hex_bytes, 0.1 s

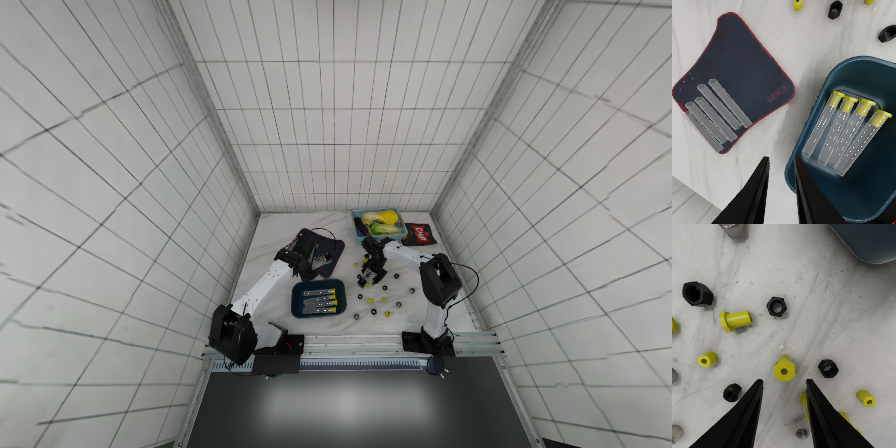R 158 876 385, -18 97 -19, -73 0 68, 44. L -110 776 384, 18 94 30, 44 20 -88, 24. Camera 923, 0 76 64, 100 0 0

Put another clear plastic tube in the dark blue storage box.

80380482C80B7FD7E688381A75E84780D7DF754BE7
